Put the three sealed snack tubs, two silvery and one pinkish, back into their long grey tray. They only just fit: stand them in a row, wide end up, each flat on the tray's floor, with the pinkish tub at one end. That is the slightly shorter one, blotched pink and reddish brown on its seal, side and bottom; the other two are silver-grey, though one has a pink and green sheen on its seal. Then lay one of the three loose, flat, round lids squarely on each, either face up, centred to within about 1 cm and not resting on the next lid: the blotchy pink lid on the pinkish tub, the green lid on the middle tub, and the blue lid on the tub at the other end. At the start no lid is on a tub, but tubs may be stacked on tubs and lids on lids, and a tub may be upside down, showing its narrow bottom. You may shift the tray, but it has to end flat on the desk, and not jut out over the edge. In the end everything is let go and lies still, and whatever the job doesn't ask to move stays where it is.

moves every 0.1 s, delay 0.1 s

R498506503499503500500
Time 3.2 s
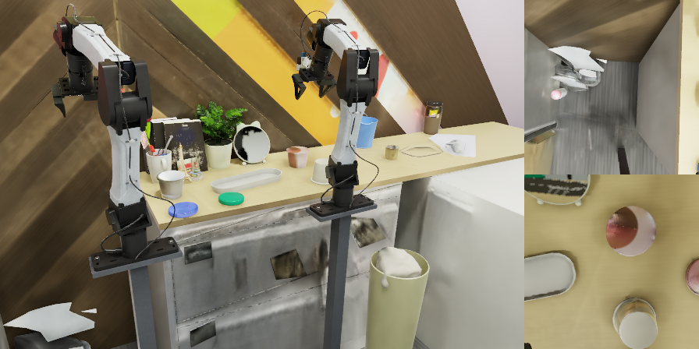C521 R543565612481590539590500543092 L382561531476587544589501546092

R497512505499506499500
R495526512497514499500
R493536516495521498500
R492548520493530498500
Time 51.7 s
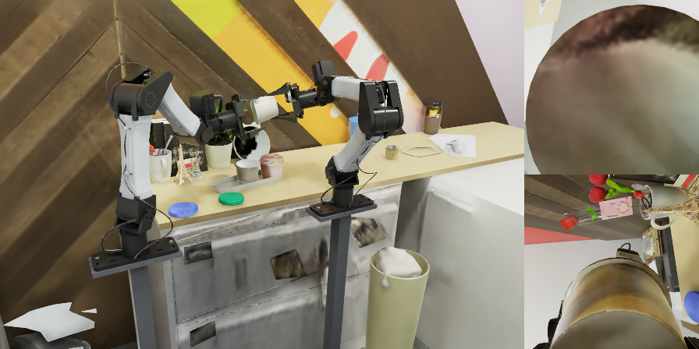C521 R508567583403523506523597501072 L502568572586489549475406523091

L489489521502497498500
R500499498 L490492519501497499500
R500499498 L493495516
R500499498 L495497515
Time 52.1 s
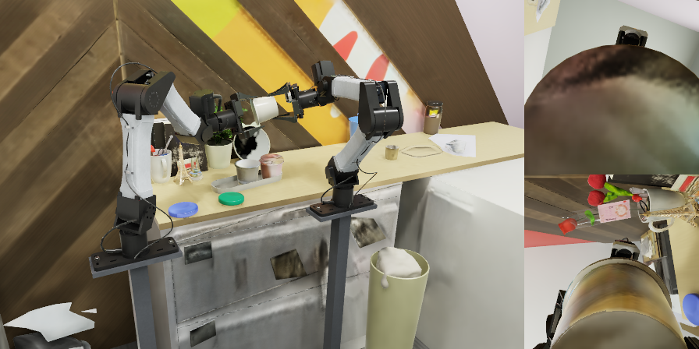C521 R509567584403524507524597501072 L501568576585488551474406522091

R500499497 L495499515500499499500
R500499497 L495501515
R500499497 L495501513
R500499497 L495501512
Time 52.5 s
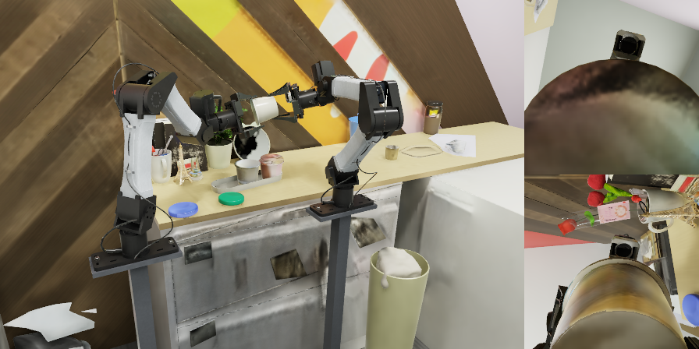C521 R509567584403524508524597501072 L501568577586487550474406521091

R500499498 L495500510
R500499498 L495500510
L495500510
L495500510
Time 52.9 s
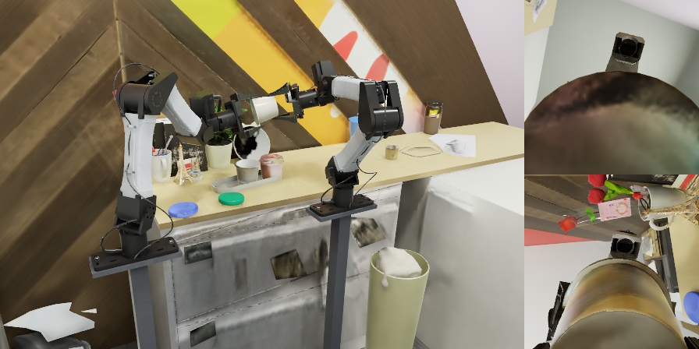C521 R509567583403523506523597501072 L501568578585487550473406521091

L496500508
L497499505
R500501502 L498498503
R500501502 L499498501
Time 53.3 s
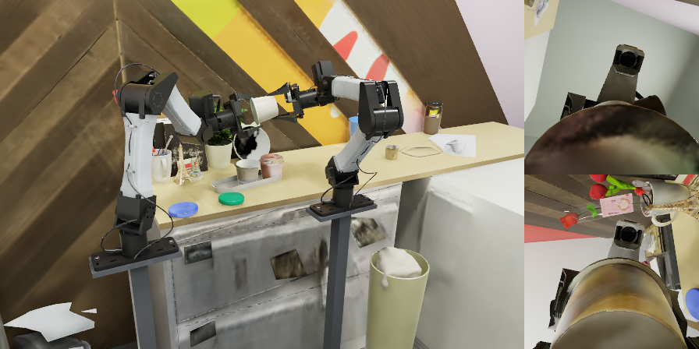C521 R508566582403523505523597501072 L500569580585488551473406522092

R501501503
R501502503
R500502502
R500502502
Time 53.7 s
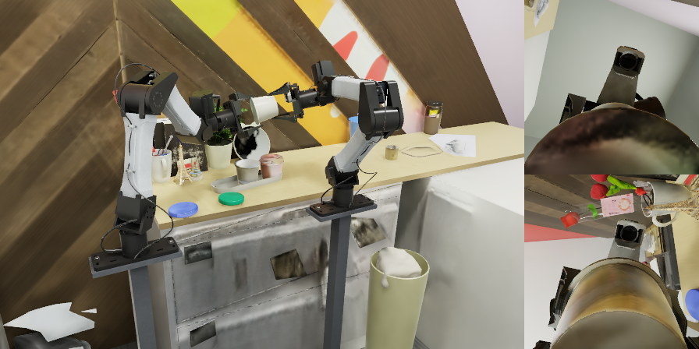C521 R508566582403522505523597501072 L500569580585488551473406522092

R500502502
R500502502
R500502502
R501502502
R500502502
R500502501
R500502501
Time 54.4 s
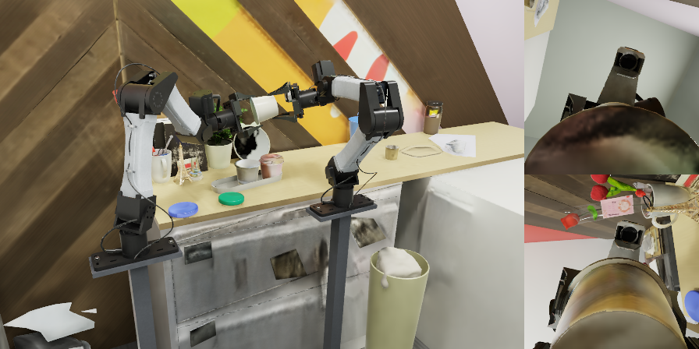C521 R508566583403523506523597502072 L499569580585488552473406522092

hold
L501499499500500500478
L501499499500500500478
L501500499500501500484
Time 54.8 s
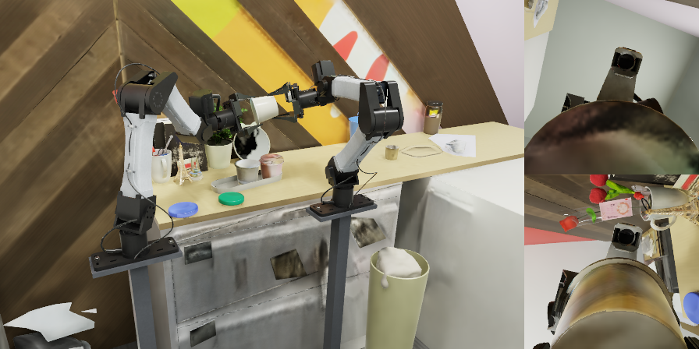C521 R509566583403523507523597502072 L499568581585488552473406522087

L501500499500501500484
L501500499500501500484
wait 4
R500500500499500500521
R500501500499500500521
R500501500500500500516
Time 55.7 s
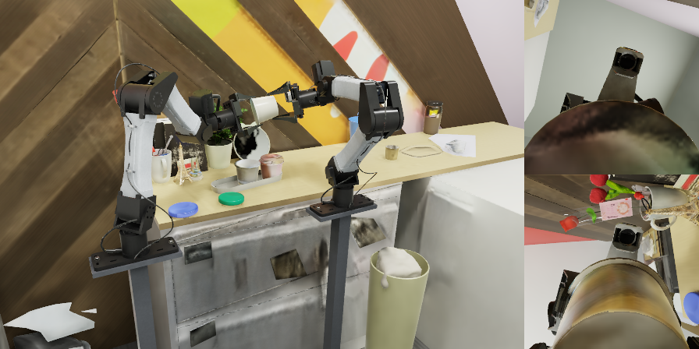C521 R509566583403523506523597501083 L500569580585488551473406523087

L499496500
L499495500
L499495500
L499496500
L499496500
R508496499 L499496500
R515491499501500500500 L499496500
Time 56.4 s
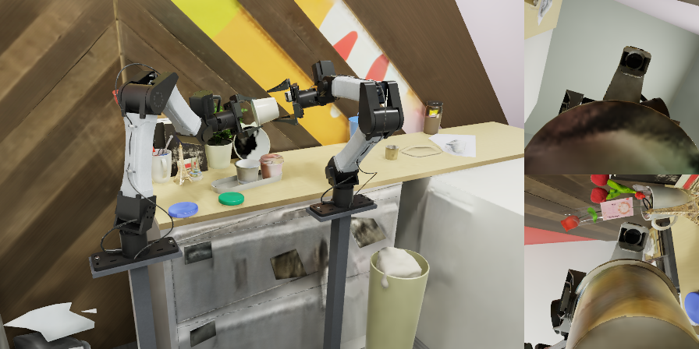C521 R509567583403523506523597500091 L500570580586489551474406523087

R527480499505500500500 L490500496
R535469500511499501500 L482503492500499500490
R530469502526501495500 L475497490500498505490
R520474508544501488500 L472485488501497509490
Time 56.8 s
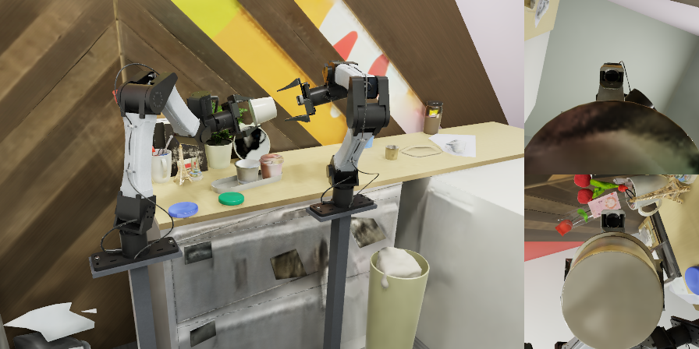C521 R518564580404528507527595484091 L497570580585489552474406523087

R517485505545503480500 L476471486510496517490
R519495504536507475500 L480466486519494525490
R521506508528509471500 L484473489524495532490
R523512510524510468500 L484475493527496535490
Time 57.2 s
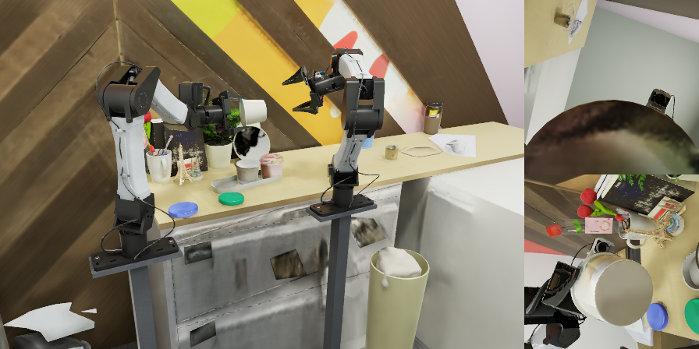C521 R523559581410537523542588522091 L490569576583508555491404527087

R525517510521509465500 L484479495527498537490
R526519509519508463500 L484483496526500538490
R529526509516507461500 L484485496526502539490
R532531509515507460500 L483487495524504540490
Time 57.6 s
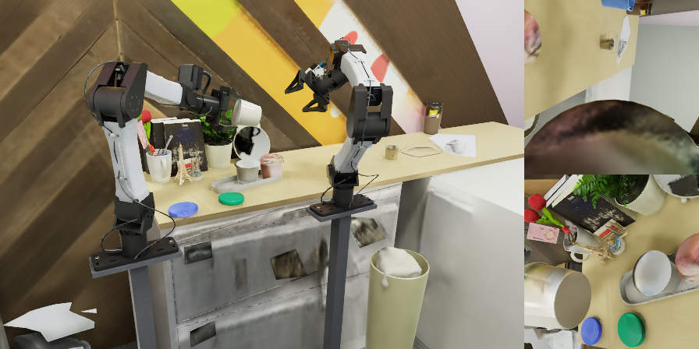C521 R529563582427556538568564536091 L485569574575532558528405516087

R535540510512505458500 L482491495522507540490
R537550511508504457500 L483494495520509540490
R538558511502503458500 L485501494518512540490
R538556510500502460500 L485509494514514540490
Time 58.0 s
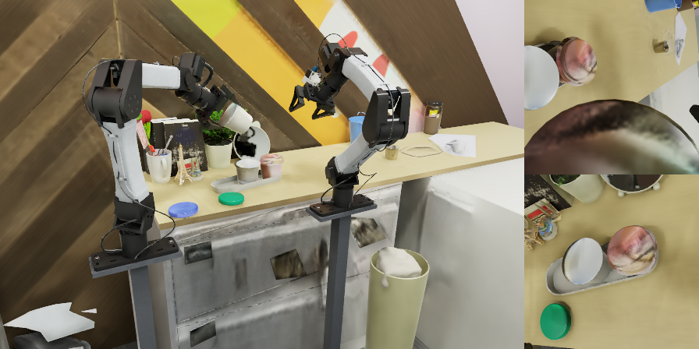C521 R535575582451575545586531542091 L478571571561554558564423504087

R533545508499501467500 L484520495510516540490
R527537507497500473500 L484528497507518540490
R519523505498500482500 L484538497502520539490
R513514503499500488500 L483542496500522538490
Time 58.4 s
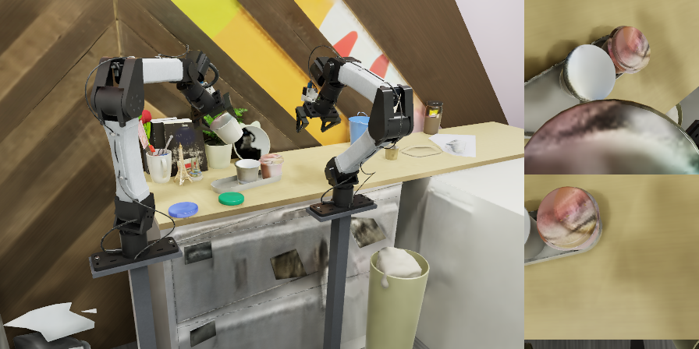C521 R543587584474586543591506542091 L472578567544573552588453491087

R509508501499500493500 L483545495497525536490
R507507501499500494500 L482546494495526534490
R506506500499500495500 L484546494492527530490
R506506500498500495500 L485546493491527527490
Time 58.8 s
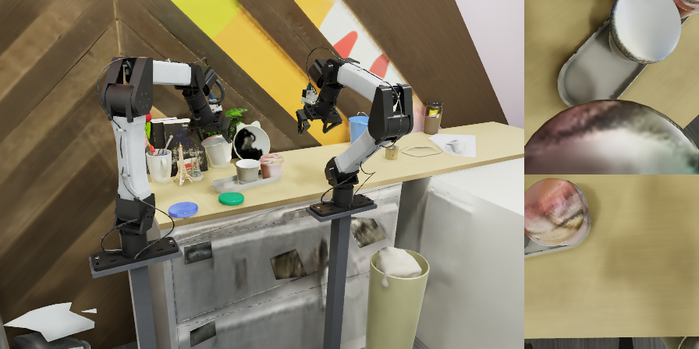C521 R544589585478587543591502542091 L466593564526589536595483473087

R504505500498500496500 L490540496494521519490
R503504501 L494535497497515512490
R502502500 L497524496498510507490
L497521492496506506490
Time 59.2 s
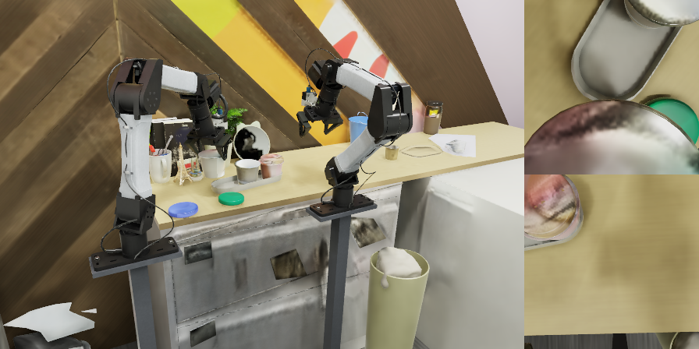C521 R545590585481589542590499543091 L464603565517594529590497457087

L498516492496504505490
L498515492496503504490
L498515491496503504490
L499514491495503504490
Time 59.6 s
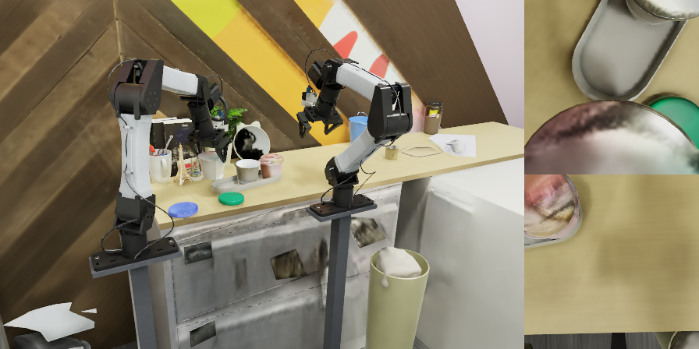C521 R545590584481589542590499543091 L463605565516595528590498456087

L500511493496503503490
L500507495497502502490
L499503496
L499502498
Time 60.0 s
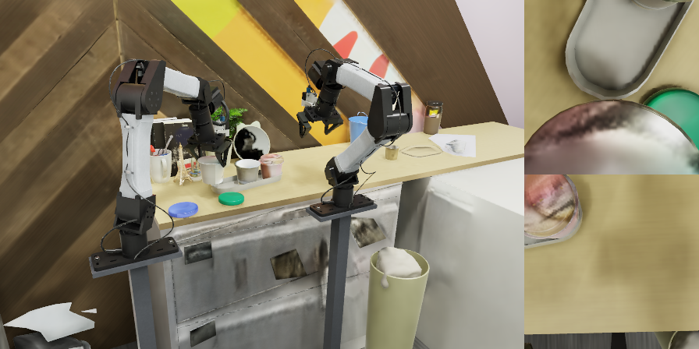C521 R545590584481589542590499543091 L463607563514596525588499453087

L499501498
hold
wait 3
L504497507501500499490
L508493515502500499490
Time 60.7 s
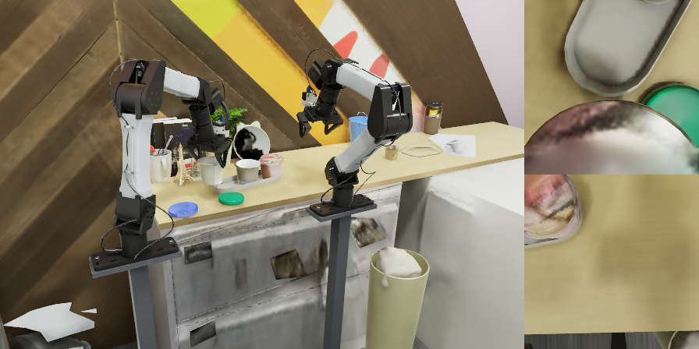C521 R545590584481589542590499543091 L463608563514596524588499453087

L514492526
L520488537505500498490
L522487543505499498490
L522488543504499498490
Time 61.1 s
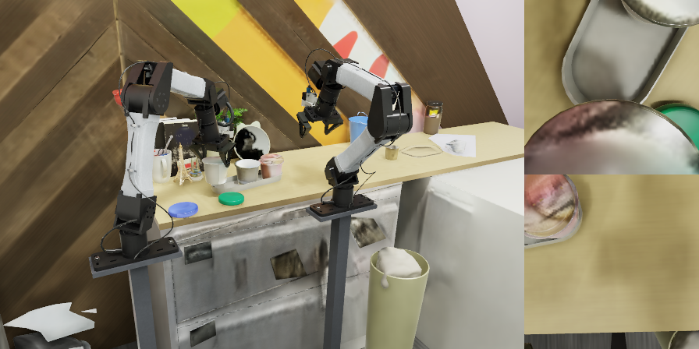C521 R545590584481589542590499543091 L467609569513597523588499452087

L517494535504499498490
L512499526505499497490
L507501516505498498490
L506501513505498498490
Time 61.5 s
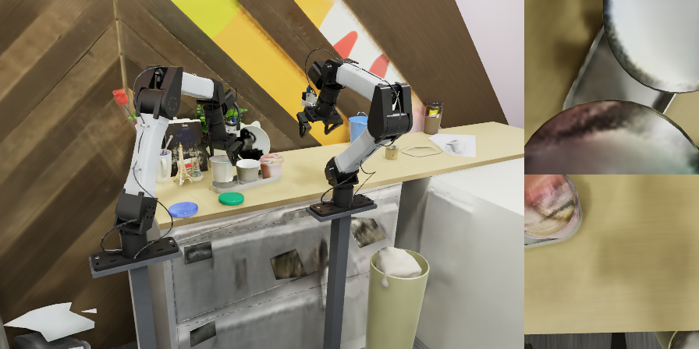C521 R545590584481589542590499543091 L471611578513596523588499452087

L503507506502498499490
L501513501
L499516498
L499514499
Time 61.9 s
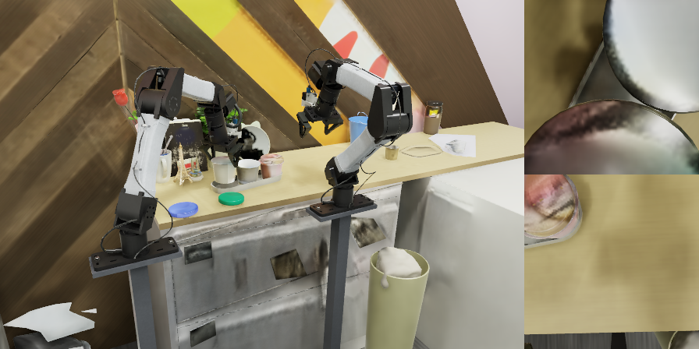C521 R545590584481589542590499543091 L471614579514596525587500452087

L500510501
L500508503
L500507502
L499507502500498499490
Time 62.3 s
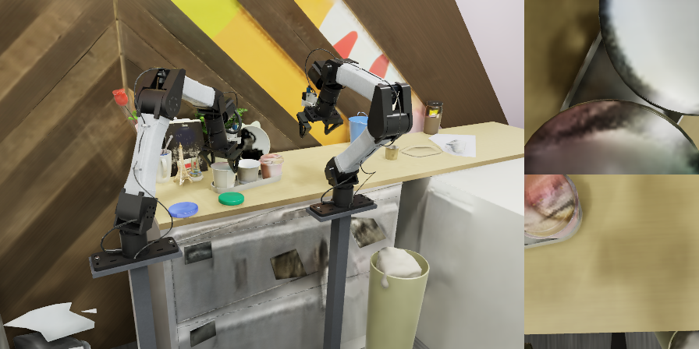C521 R545590584481589542590499543091 L471618578514596524587500452087

L498508501
L499507502
L498505502
L499503502
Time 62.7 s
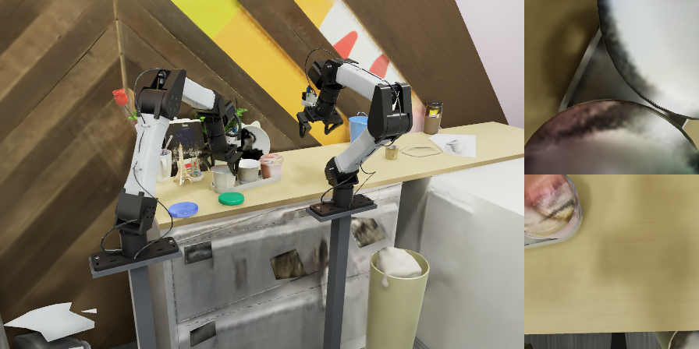C521 R545590584481589542590499543091 L471620578513596524587500452087

L499502502
L499502502
L499502502
L499502502
L498502501
L499502500
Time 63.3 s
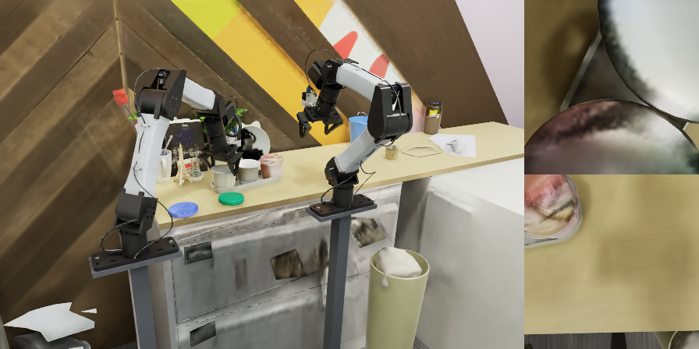C521 R545590584481589542590499543091 L471620578514596525588500452087

L499502499
L499502499
L499502499
L499502499499500500514
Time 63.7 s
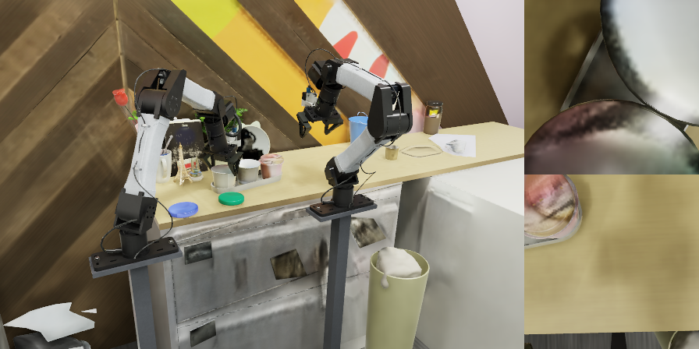C521 R545590584481589542590499543091 L471620578514596525588500453087

L499502499499500500506
L499501499499500500505
hold
L500498502
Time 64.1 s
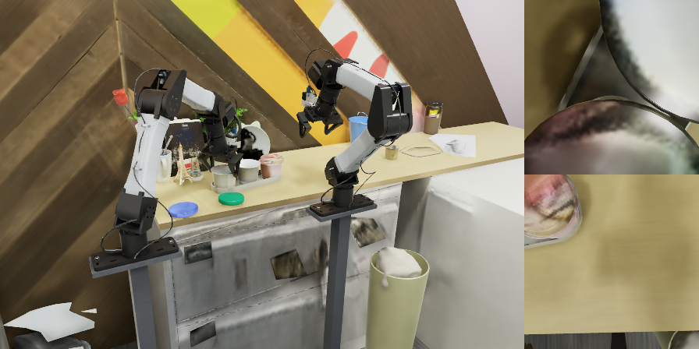C521 R545590584481589542590499543091 L471621578513596524588500453091

L500498502
L499498502
L498498503
L498497503
L499497503
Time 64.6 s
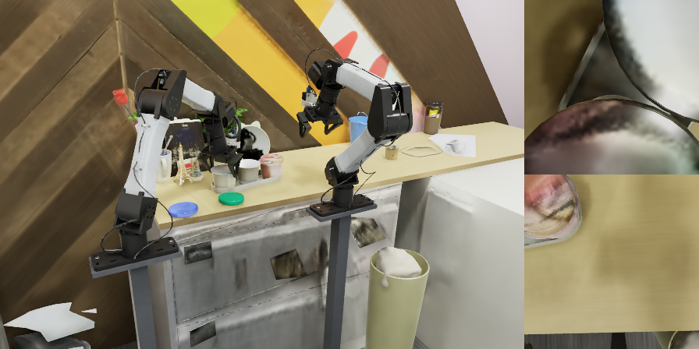C521 R545590584481589542590499543091 L470621578513596524588500453091

L496488499501499500500
L492480496
L490470492503499499500
L490460491505499498500
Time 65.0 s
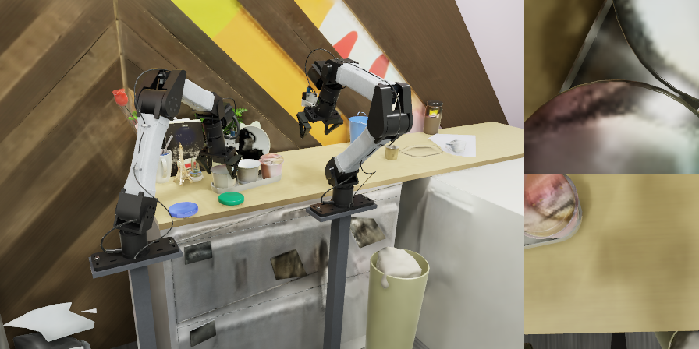C521 R545590584481589542590499543091 L469622575512597520589499454091

L496438488508500497500
L503425484509502496500
L512452464511501495500
L520480447514499494500
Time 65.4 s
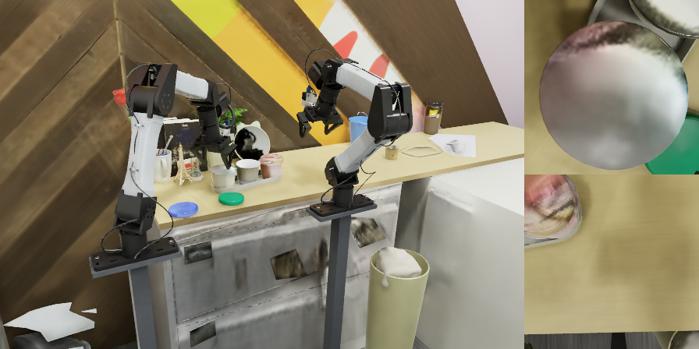C521 R545590584481589542590499543091 L466609570512597522589499454091

L521509429510498495500
L517524430507496497500
L507525456506494498500
L501521477505494499500
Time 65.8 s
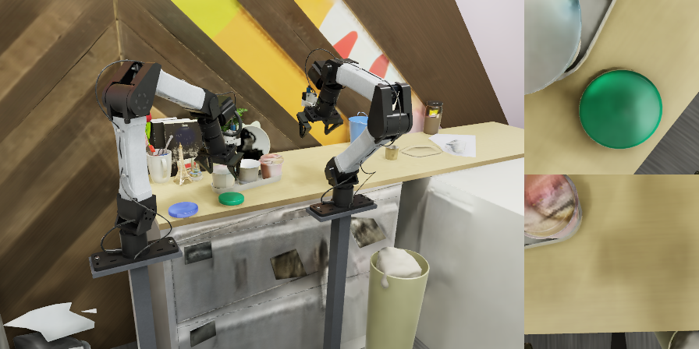C521 R545590584481589542590499543091 L474613549519593531588498452091

L498509493504495500500
L498500497504497500500
L501493500504499499500
L501493499504500500500
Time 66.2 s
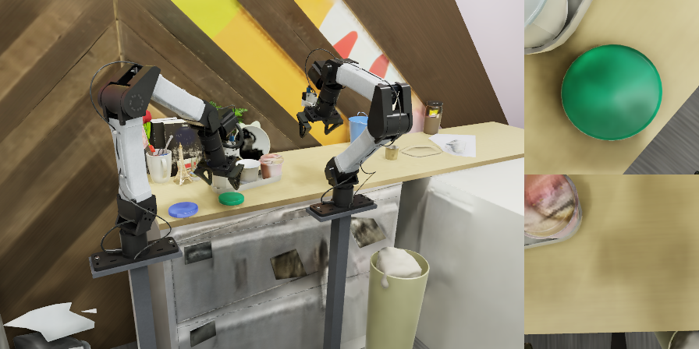C521 R545590584481589542590499543091 L474619545517593532590499456091

L501493499504500500500
L501493499504500500500
L501493500504500499500
L500495501
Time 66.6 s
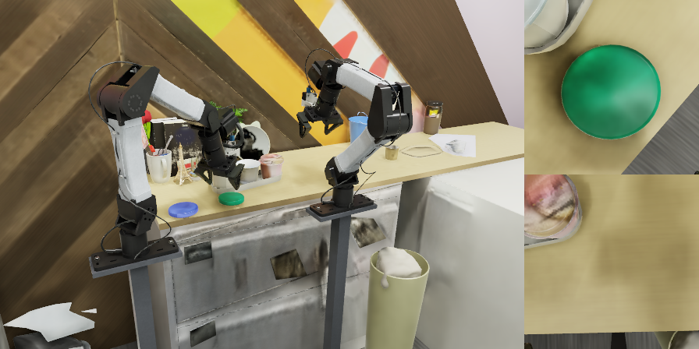C521 R545590584481589542590499543091 L474618545517592535590500456091

L500498500
hold
hold
hold
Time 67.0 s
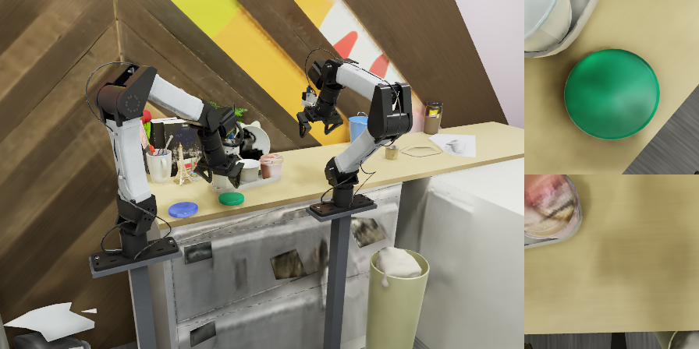C521 R545590584481589542590499543091 L474617545517592536590500456091

hold
L503499510
L505499519500498500500
L505513517
L503528513499499501500
L497531505497499502500
L492539498495499504500
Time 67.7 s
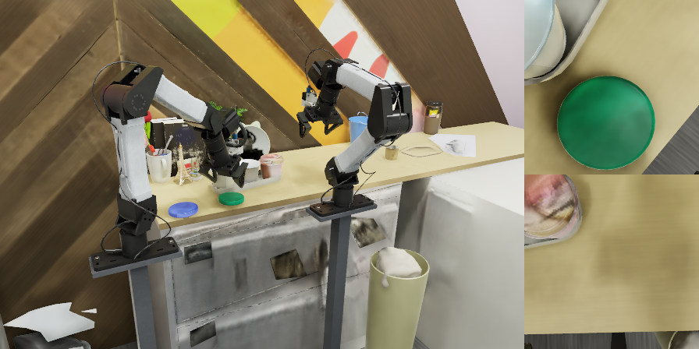C521 R545590584481589542590499543091 L477620549519590538590499456091

L493538499496499503500
L493533500496499502500
L495528504496499503500
L498522509497499502500
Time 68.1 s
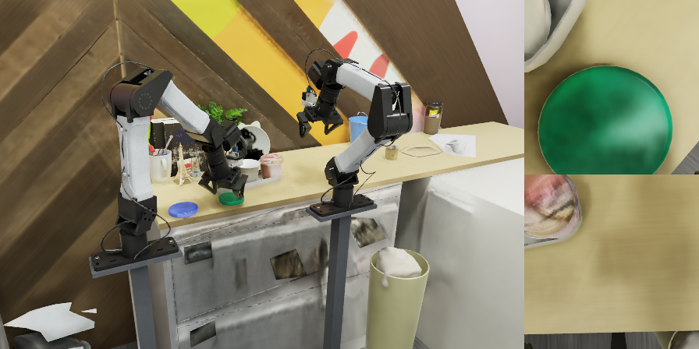C521 R545590584481589542590499543091 L476629549518591537590500456091

L499518510497499502500
L500511511
L502504513
L505499517500500499500
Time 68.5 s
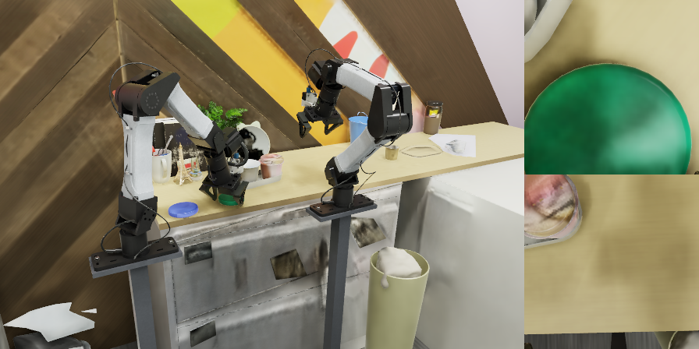C521 R545590584481589542590499543091 L476634549516592535590500457091

L506498517
L505499516
L505500515500501500500
L504500513
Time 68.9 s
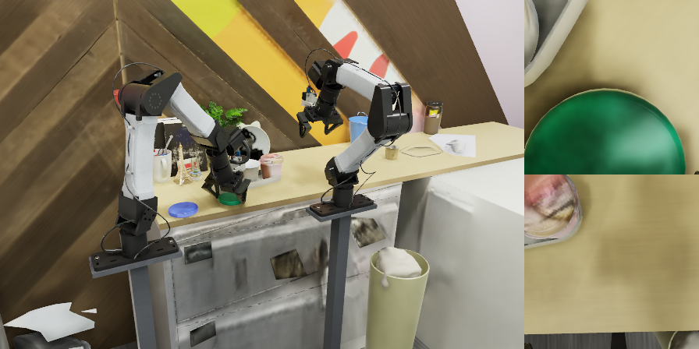C521 R545590584481589542590499543091 L478633552517592536590500457091

L502501510
L501501509
L500502508
L500502508
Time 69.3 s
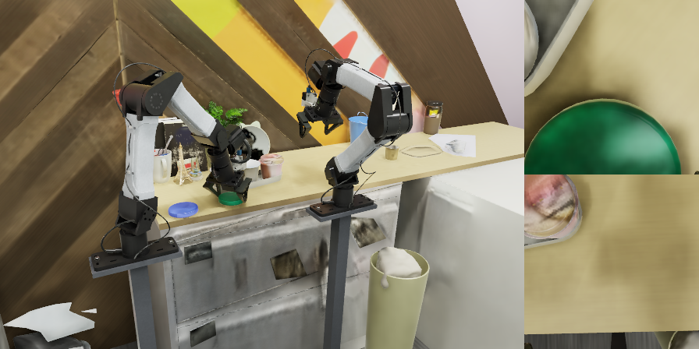C521 R545590584481589542590499543091 L479633553517592536590500457091

L500502506
L501501503
hold
hold
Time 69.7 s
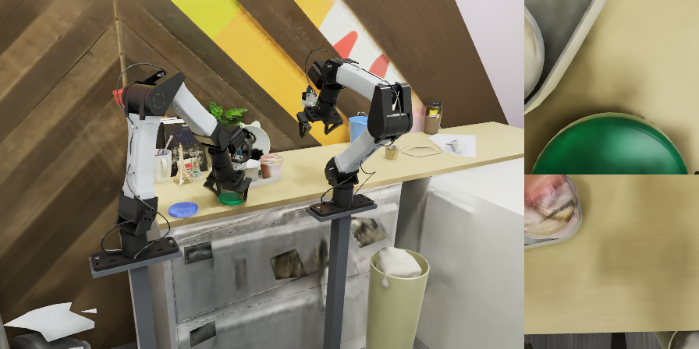C521 R545590584481589542590499543091 L479633555517592536590501457091

hold
hold
L500500500500500499468
L500500500500500500468
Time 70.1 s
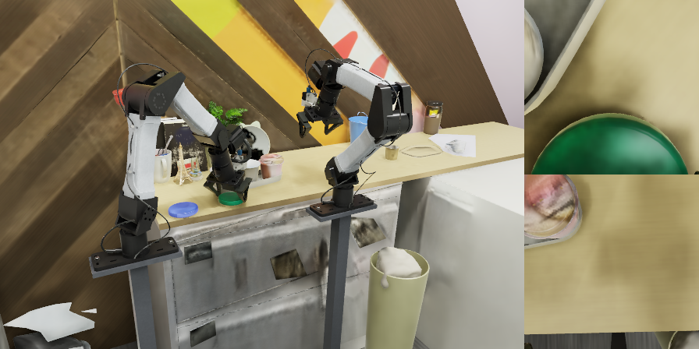C521 R545590584481589542590499543091 L479633555517592536590501456086

L500500500500500500481
L500500500500500500481
L500500500500500500481
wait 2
L500491500
L500481500501500499490
L501464501
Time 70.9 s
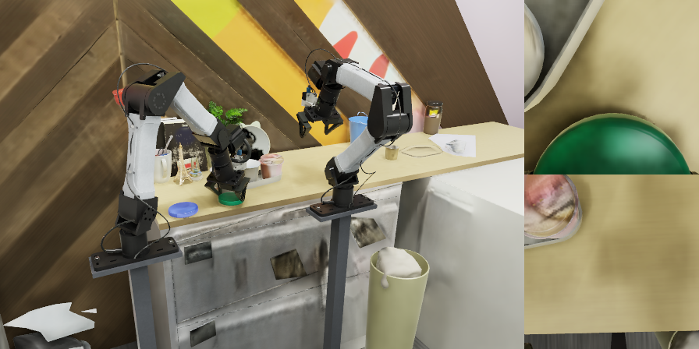C521 R545590584481589542590499543091 L478633555516593534590501456080

L502448503503500498490
L505426507506500496490
L506415508507500495490
L505413508506500495490
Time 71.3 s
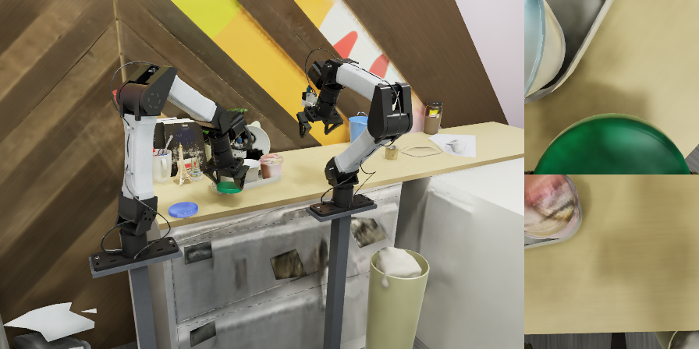C521 R545590584481589542590499543091 L478619554514594531590501456080

L505414508506500496490
L509434527505500496490
L513453546505500497490
L515489561
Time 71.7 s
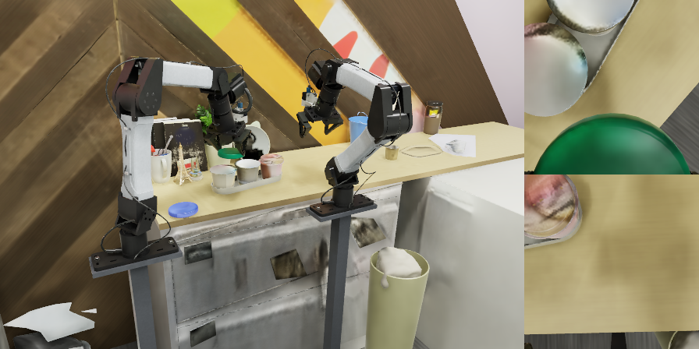C521 R545590584481589542590499543091 L480593559517592535590500457080

L515518563499502501490
L513529556498503501490
L513527550499503500490
L509522531
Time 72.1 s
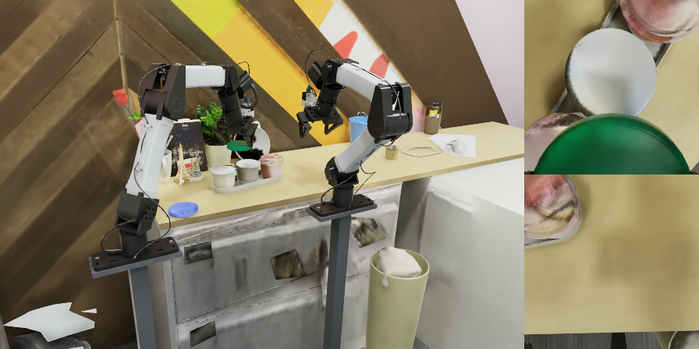C521 R545590584481589542590499543091 L485598581516592535590500457080

L506521515
L503512505
L500509499
L498510496
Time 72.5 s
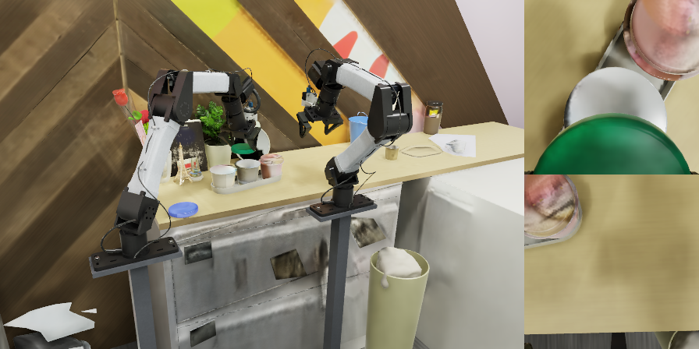C521 R545590584481589542590499543091 L487602588518591537590500456080

L498510496
L498510496
L499506497
L499502499
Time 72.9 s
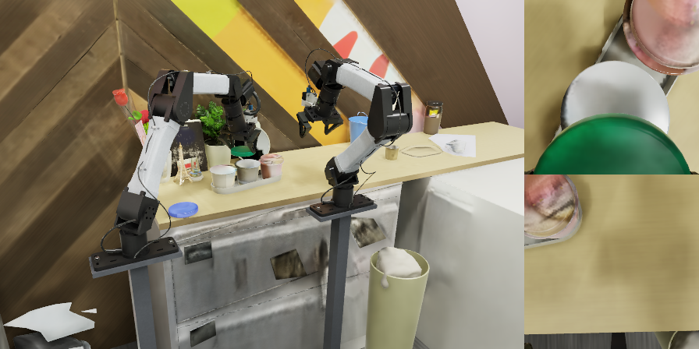C521 R545590584481589542590499543091 L487604587518592535589500455080

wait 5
L507502502500501500490
L514505505500502500490
L518509510
L518510514
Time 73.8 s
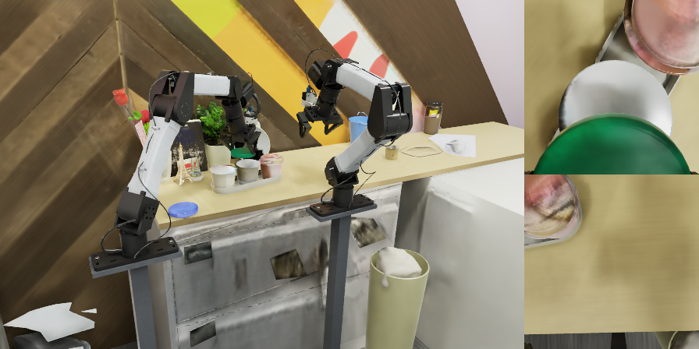C521 R545590584481589542590499543091 L487606588517592534589500455080

L517507513
L516503510
L514500507
L511500504
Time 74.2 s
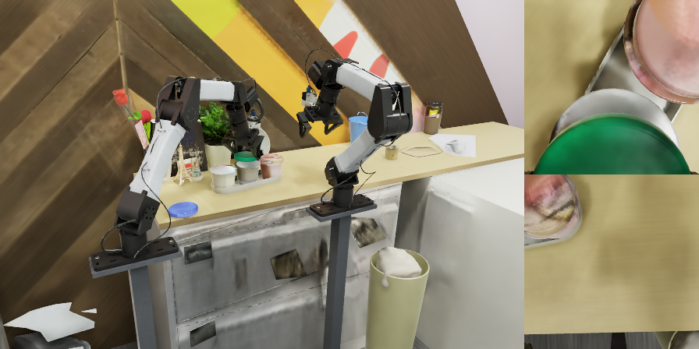C521 R545590584481589542590499543091 L489611592517592534589500455080

L509502502
L508503502
L507506502
L505509501500500500490
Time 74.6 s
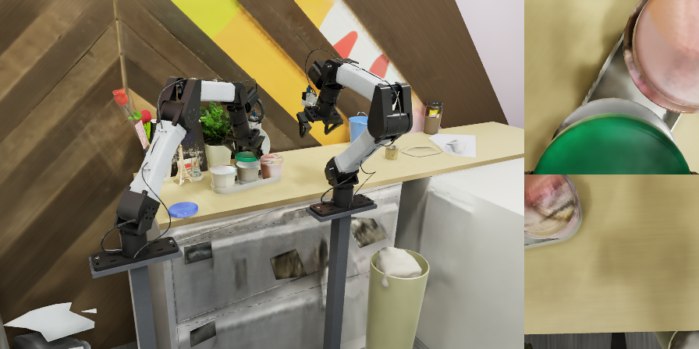C521 R545590584481589542590499543091 L490611593518592535589500455080

L504510498
L504509497
L504507497
L505507498
